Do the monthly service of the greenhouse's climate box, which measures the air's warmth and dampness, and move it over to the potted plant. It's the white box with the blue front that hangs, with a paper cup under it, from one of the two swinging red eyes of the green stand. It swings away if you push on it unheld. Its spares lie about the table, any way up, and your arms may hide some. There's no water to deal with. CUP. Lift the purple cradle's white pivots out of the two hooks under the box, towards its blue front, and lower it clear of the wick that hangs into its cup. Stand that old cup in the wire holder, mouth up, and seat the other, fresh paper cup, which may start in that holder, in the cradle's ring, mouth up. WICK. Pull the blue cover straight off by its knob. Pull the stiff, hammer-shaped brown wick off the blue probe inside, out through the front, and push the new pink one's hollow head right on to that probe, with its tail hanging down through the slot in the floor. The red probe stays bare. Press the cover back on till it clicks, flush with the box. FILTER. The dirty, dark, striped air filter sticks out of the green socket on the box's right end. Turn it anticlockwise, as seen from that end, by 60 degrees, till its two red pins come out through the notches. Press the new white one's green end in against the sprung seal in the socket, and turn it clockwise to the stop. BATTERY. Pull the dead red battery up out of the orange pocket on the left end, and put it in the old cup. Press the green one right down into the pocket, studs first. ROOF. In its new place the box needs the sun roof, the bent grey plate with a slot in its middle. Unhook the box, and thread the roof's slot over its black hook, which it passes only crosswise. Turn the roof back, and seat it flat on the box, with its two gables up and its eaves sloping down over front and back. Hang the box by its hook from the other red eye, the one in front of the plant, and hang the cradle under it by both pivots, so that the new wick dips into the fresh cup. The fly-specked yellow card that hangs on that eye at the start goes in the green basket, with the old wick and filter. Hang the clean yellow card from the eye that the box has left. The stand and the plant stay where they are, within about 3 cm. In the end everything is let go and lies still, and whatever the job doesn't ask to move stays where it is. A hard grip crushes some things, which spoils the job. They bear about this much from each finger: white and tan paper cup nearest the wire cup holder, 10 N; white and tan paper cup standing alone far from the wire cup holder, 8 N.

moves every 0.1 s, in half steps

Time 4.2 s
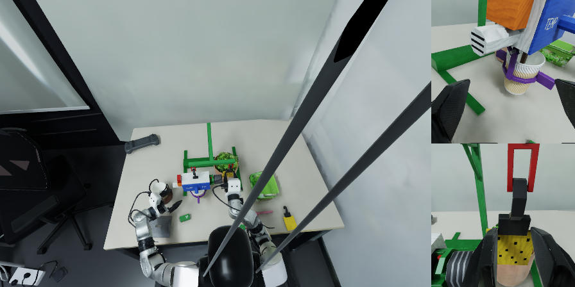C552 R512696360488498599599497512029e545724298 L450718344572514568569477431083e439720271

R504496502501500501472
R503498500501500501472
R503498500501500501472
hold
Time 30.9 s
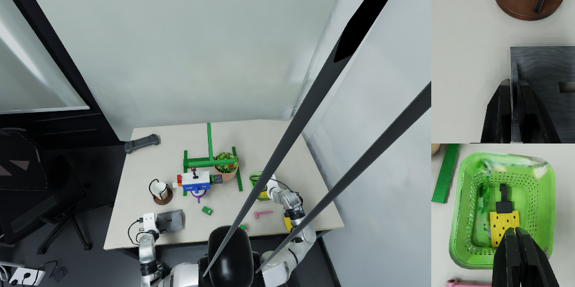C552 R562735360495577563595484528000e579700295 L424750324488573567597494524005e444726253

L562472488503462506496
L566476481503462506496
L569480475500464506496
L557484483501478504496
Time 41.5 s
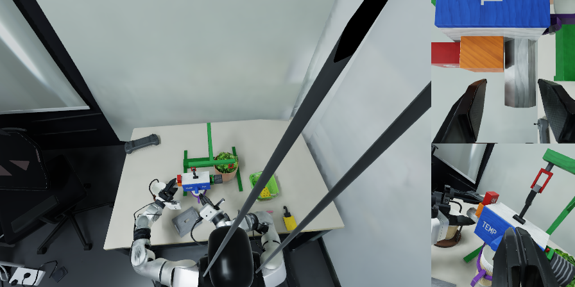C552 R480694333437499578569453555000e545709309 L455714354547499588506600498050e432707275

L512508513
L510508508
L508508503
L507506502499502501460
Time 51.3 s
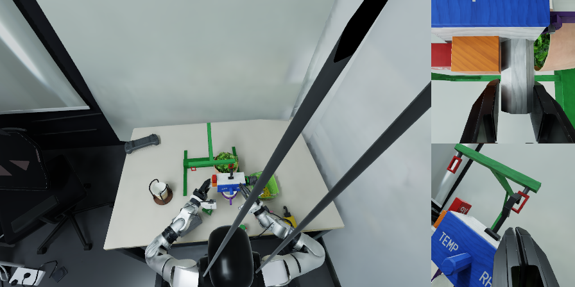C552 R521690343440464571574441533000e585705281 L495711354549503587503600495024e440716281

L496502522
L493506525
L493504525
L494504527
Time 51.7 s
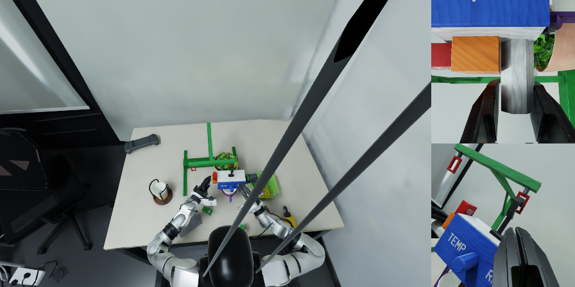C552 R521690343440464571574441533000e585705281 L495711357550503587502600496024e441715284

L492512518
L492518510
L494518503
L496518501
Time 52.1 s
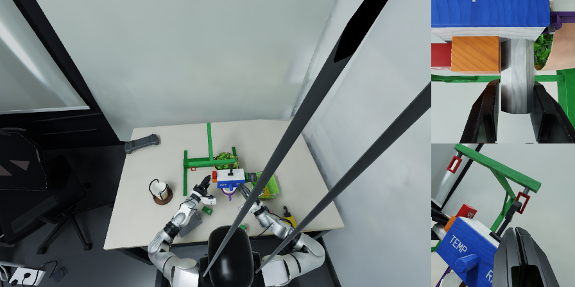C552 R521690343440464571574441533000e585705281 L495713359549503587502600495024e442716285

L496520501
L496520501
L496514501
L496510501
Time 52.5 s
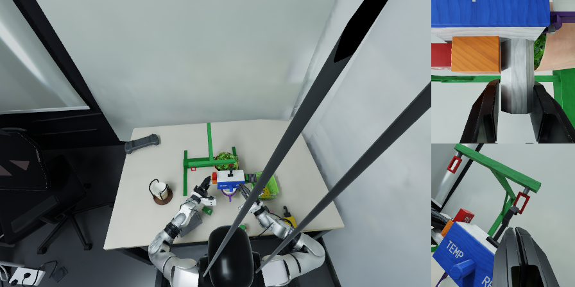C552 R521690343440464571574441533000e585705281 L495715359549503587503600495024e442716284

L496506501
L496506501
L496504501
L496506501
L496504501
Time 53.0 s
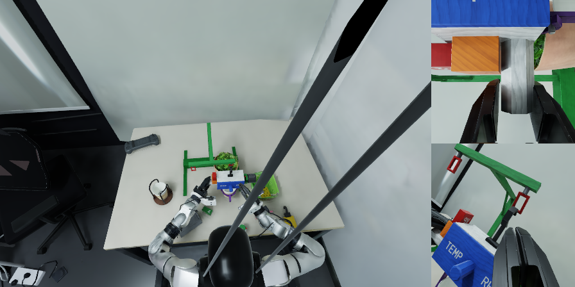C552 R521690343440464571574441533000e585705281 L494715359549503587503600495024e442716284

L496502501
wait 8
L500492500
L501484501
L501478501
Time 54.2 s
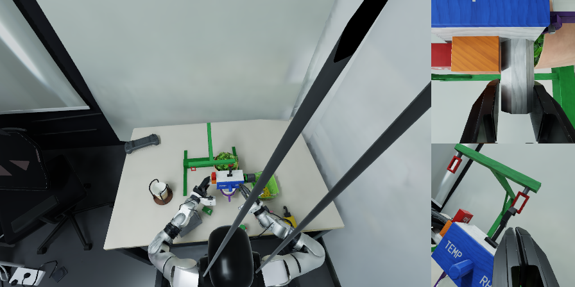C552 R521690343440464571574441533000e585705281 L494715359549504587502600494024e442716284

L504470502
L501476501
L503484500
L503492494
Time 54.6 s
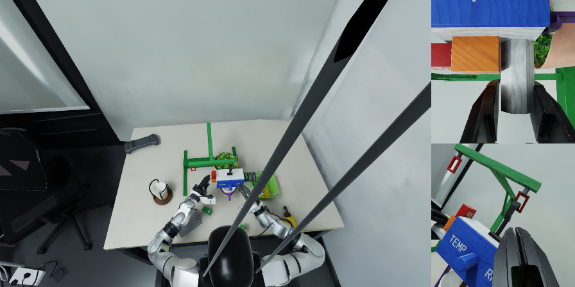C552 R521690343440464571574441533000e585705281 L494713359549504587502600494024e442715285

L505492488
L505494488
L504496486
L504496486
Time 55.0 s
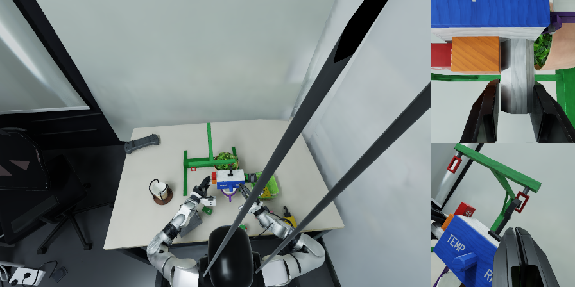C552 R521690343440464571574441533000e585705281 L494712357549503587503600495024e441715284

L502496487
L503496492
L502498496
hold
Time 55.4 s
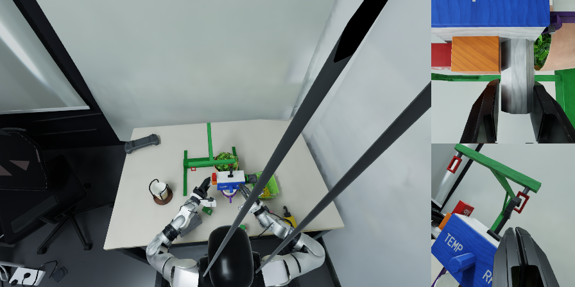C552 R521690343440464571574441533000e585705281 L495712356549503587503600494024e441716283

hold
hold
hold
hold
hold
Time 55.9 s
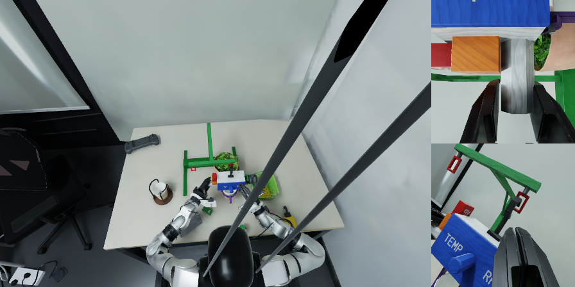C552 R521690343440464571574441533000e585705281 L495712356549503587503600494024e441716283

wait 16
L498500510
L499500517
L496500525
L499500525
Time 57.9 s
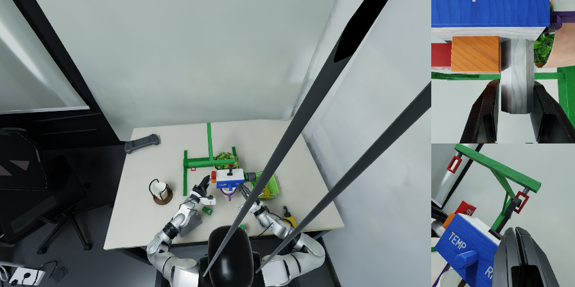C552 R521690343440464571574441533000e585705281 L494711359548503588502600495024e441715284

L500502524
L502502523
L502506514
L504510504
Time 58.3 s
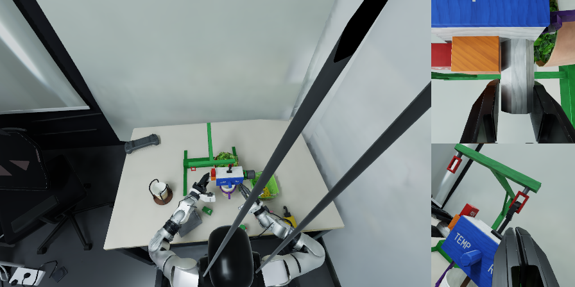C552 R521690343440464571574441533000e585705281 L493712362548504588501600495024e442715286

L506514497
L504516496
L505516493
L503512492
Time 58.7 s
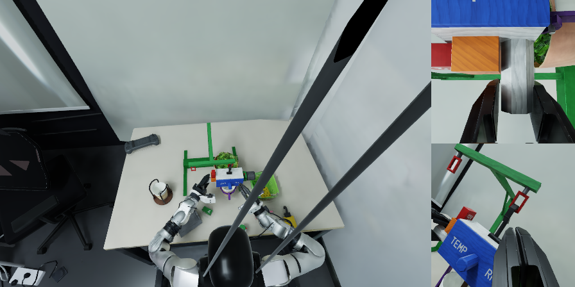C552 R521690343440464571574441533000e585705281 L493714361549503587503600495024e442715285

L505512488
L506510486
L505508490
L503508497
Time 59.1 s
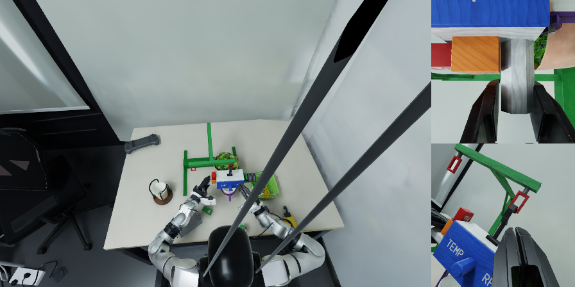C552 R521690343440464571574441533000e585705281 L494715359549502587503600495024e442716284

L501508499
L501508499
L501508499
L500508500
L500506500
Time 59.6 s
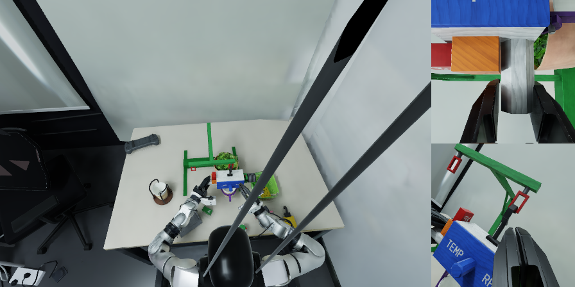C552 R521690343440464571574441533000e585705281 L494715359549502587504600496024e442716284

L500506500
L500506500
L500506500
L500506500
L500504500
L500504500
L500504500
L500504500
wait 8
L500502500499500501529
L500502500499500501529
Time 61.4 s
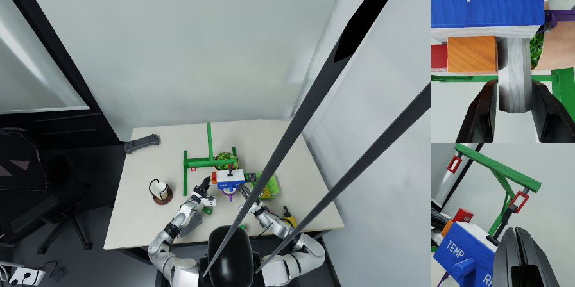C552 R521690343440464571574441533000e585705281 L495716359549505587502600493037e442716284

L499496501501500499523
L499486501504500496506
L499488501
L499490501
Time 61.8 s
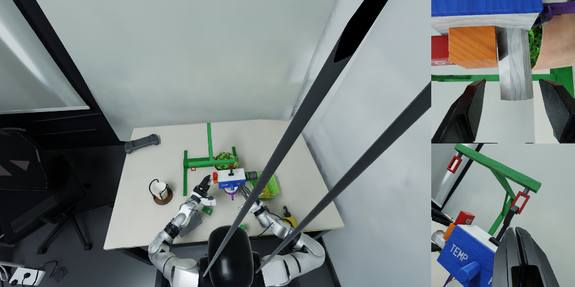C552 R521690343440464571574441533000e585705281 L494716359549504587502600494052e442716284

L500494500
hold
hold
hold
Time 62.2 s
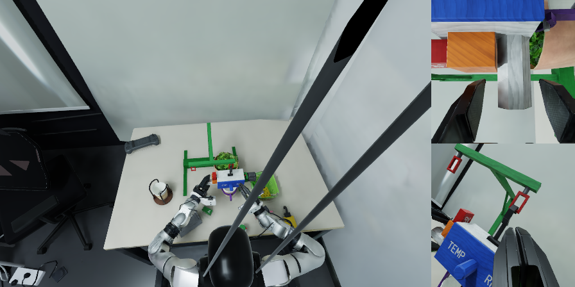C552 R521690343440464571574441533000e585705281 L494716359549504587503600494052e442716284

hold
hold
hold
hold
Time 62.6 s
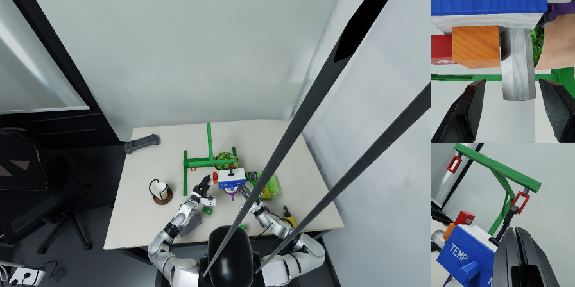C552 R521690343440464571574441533000e585705281 L494716359549504587503600494052e442716284

hold
hold
hold
hold
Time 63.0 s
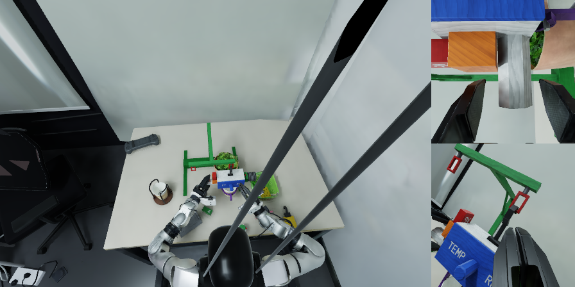C552 R521690343440464571574441533000e585705281 L494716359549504587503600494052e442716284

hold
hold
hold
hold
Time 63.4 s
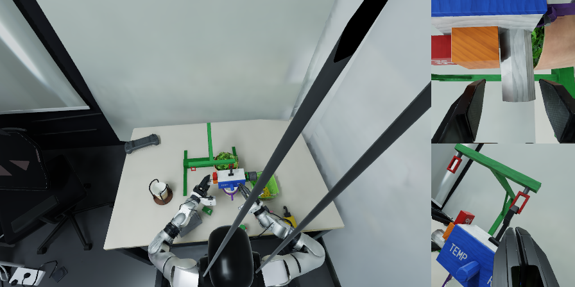C552 R521690343440464571574441533000e585705281 L494716359549504587503600494052e442716284

hold
hold
hold
hold
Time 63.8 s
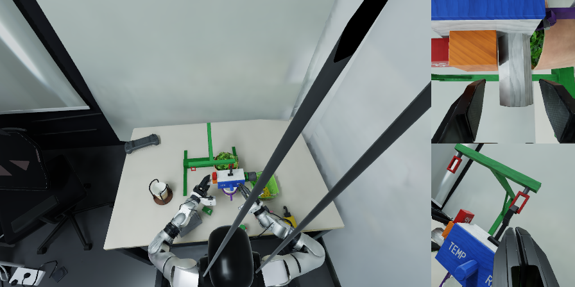C552 R521690343440464571574441533000e585705281 L494716359549504587503600494052e442716284

hold
hold
hold
hold
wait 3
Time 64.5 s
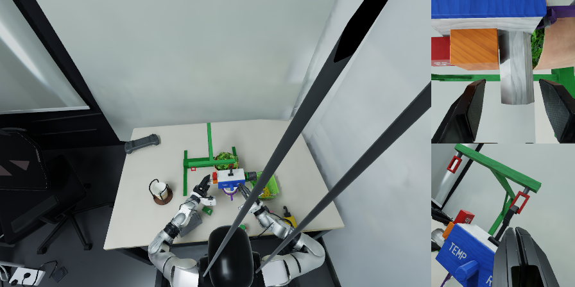C552 R521690343440464571574441533000e585705281 L494716359549504587503600494052e442716284

hold
hold
hold
L484500474
L472500448
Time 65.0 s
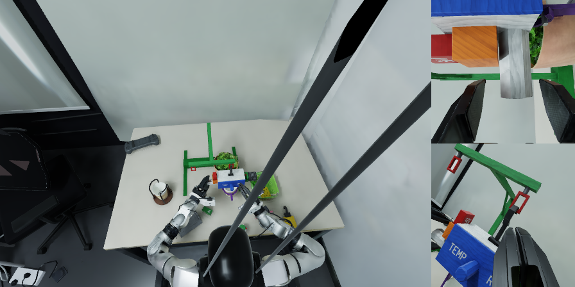C552 R521690343440464571574441533000e585705281 L492716357549504587502600494052e440715282

L469496439
L470494449493498507500
L461496457485494516500
L457506474476488524530
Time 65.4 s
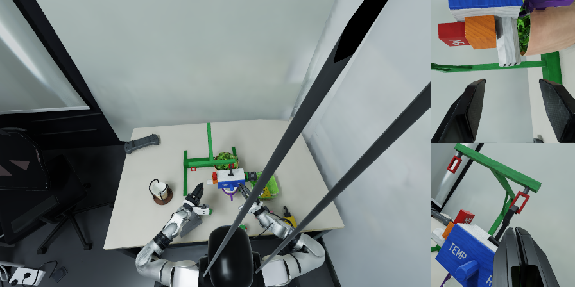C552 R521690343440464571574441533000e585705281 L485716348546513588495599489058e434711274

L461510487473486527530
L462516499470484527518
L457518504470484530500
L454520506470482530500
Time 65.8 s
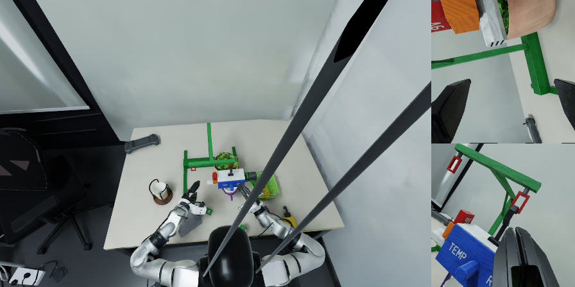C552 R521690343440464571574441533000e585705281 L480717348535533587480594473081e432705274

L449524506470482532500
L446528506469480534500
L444528507469480534500
L440528508470478535500
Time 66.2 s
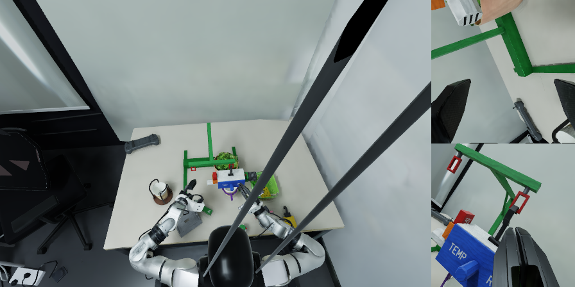C552 R521690343440464571574441533000e585705281 L473720350520553583466583456081e431700278

L434528508471478537500
L433528507473476535500
L433528507473476535500
L435526505473478535500
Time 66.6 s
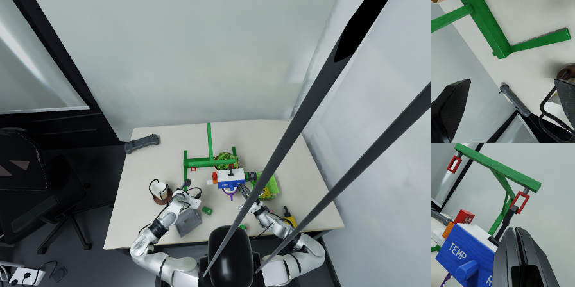C552 R521690343440464571574441533000e585705281 L464723352499566575456567440081e433698282

L436526504471480537500
L435526500471478537500
L436526498471478537500
L436526498474478537500
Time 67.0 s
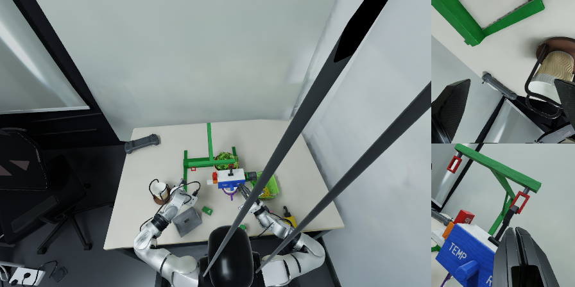C552 R521690343440464571574441533000e585705281 L455726352477575563451547426081e435696286

L439526498476480536500
L441524497477480534500
L442520498477482531500
L443520500480482532500
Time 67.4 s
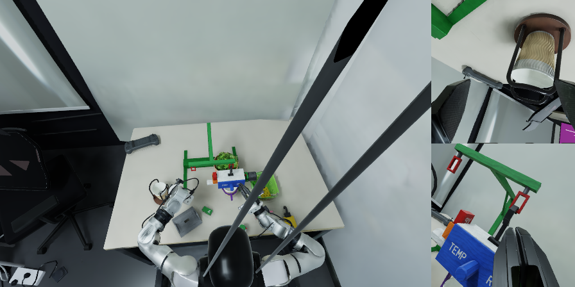C552 R521690343440464571574441533000e585705281 L446730352458576550452528417081e438695291

L446520500480482532500
L450520502481482530500
L453514502484484528500
L457512504487486525500
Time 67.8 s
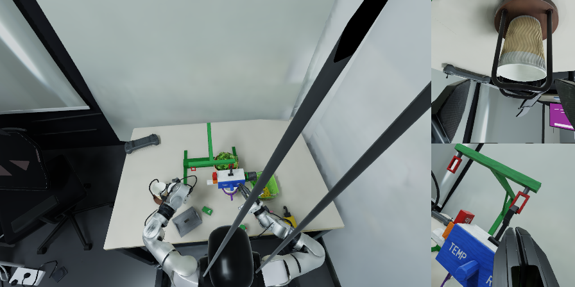C552 R521690343440464571574441533000e585705281 L439734353444573539455513411081e441695294

L469506501493490517500
L474506502495492515500e509488510
L477504502496494514500e509488510
L477510502494492514500
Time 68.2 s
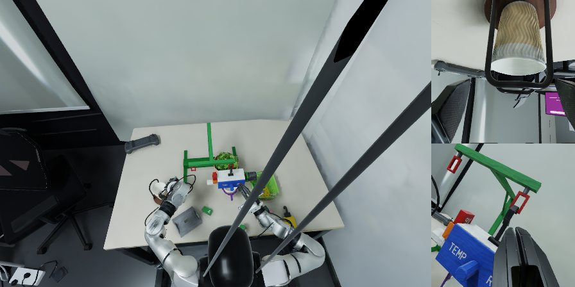C552 R521690343440464571574441533000e585705281 L436735354437569535457507410081e443694297

L476512500494490514500
L477508505494492514500
L479502503495494512500
L483498502498496510500
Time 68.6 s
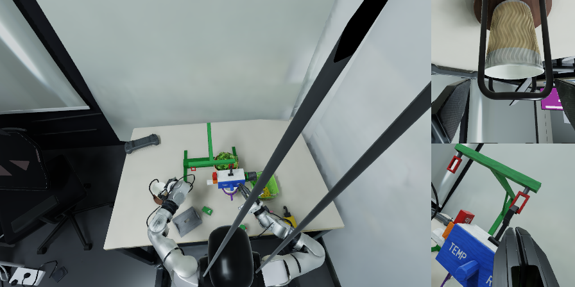C552 R521690343440464571574441533000e585705281 L434737354432567530460501408081e445695298

L487496501501496507500
L491496502
L493496501
L493498501
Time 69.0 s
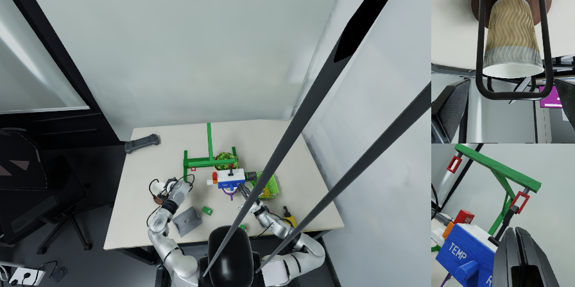C552 R521690343440464571574441533000e585705281 L433737355431566530461501408081e445695298

L496496501
L496498501
hold
hold
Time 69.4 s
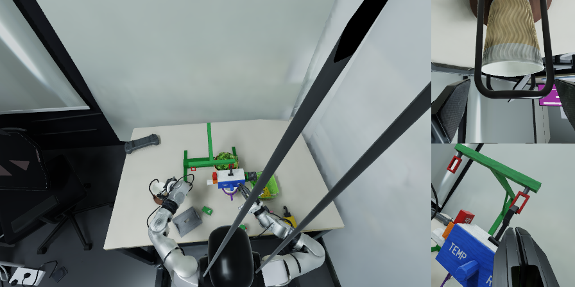C552 R521690343440464571574441533000e585705281 L432736355430565530461501408081e445695299

hold
hold
L490510504
L483518508
L478522509501502501500
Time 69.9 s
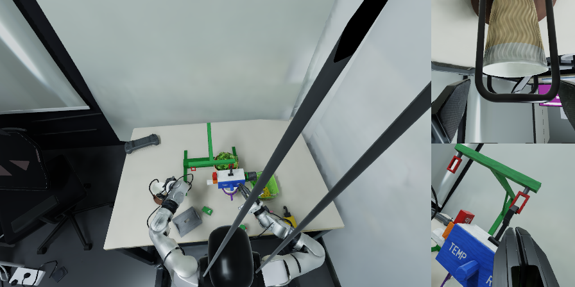C552 R521690343440464571574441533000e585705281 L431737356430565531461502408081e446696299

L484518503
L484516501
L487516501
L486518502
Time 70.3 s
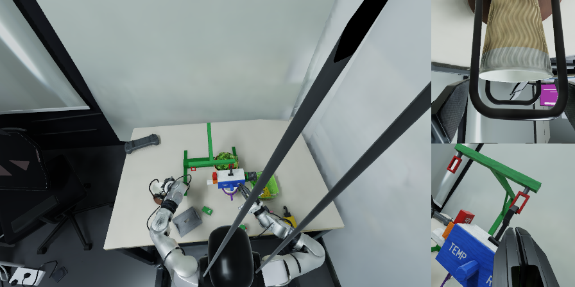C552 R521690343440464571574441533000e585705281 L428739357430564532461503408081e446697299

L486518502
L486518502
L486518499499502501500
L490514498
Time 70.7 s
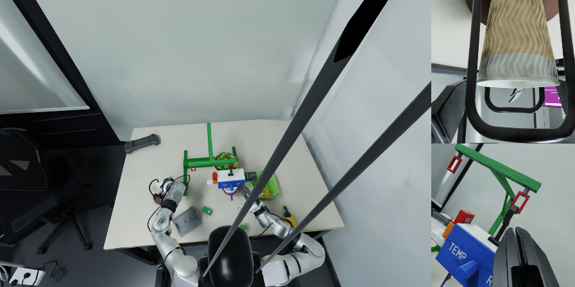C552 R521690343440464571574441533000e585705281 L427742358430564532460503408081e447697300

L494510497
L494504497
L496504496
L496506496499500501495
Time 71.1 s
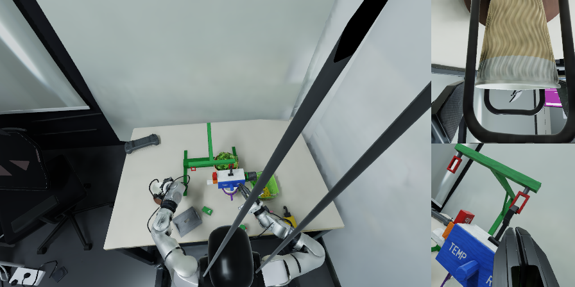C552 R521690343440464571574441533000e585705281 L426742358430564533460503408081e447698300

L496506496499500501495
L497504497499500501495
L499500499499500501495
L499500499500500500495
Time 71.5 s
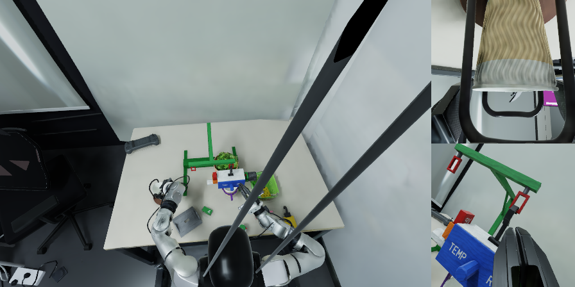C552 R521690343440464571574441533000e585705281 L426742358430564532460502408074e447698299

hold
hold
hold
hold
L500500500500498500495
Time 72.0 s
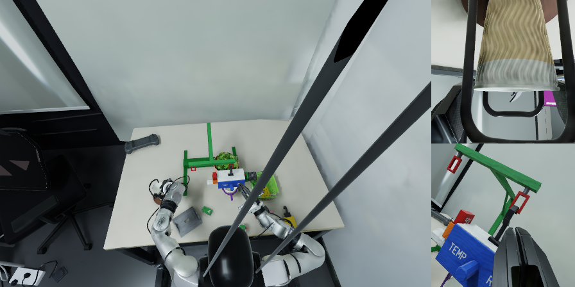C552 R521690343440464571574441533000e585705281 L426742358430564533459502409071e447698299

L500500500500498500495
L499500499500498500495
L500500500500500500495
L501500501500500500495
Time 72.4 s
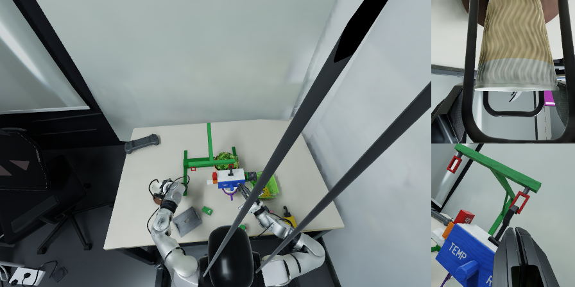C552 R521690343440464571574441533000e585705281 L426742358430563532460502408070e447698299

L501500501500500500508
hold
hold
hold
L500488500
